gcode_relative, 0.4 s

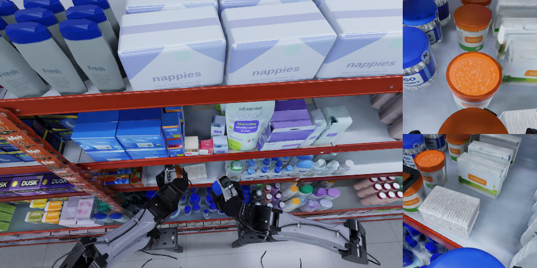R 164 -59 136, 79 41 -46, 47 -88 1, 70. L 252 129 105, 88 0 -48, 2 -100 3, 79. Camera -84 11 980, 51 -1 -86, -6 -100 -2

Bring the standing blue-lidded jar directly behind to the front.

T1 G91 G1 X0.0 Y0.0 Z0.0 A0.0 B0.0 C0.0 S65.2
T2 G91 G1 X16.7 Y21.7 Z-4.0 A-2.4 B-5.0 C13.8 S78.8
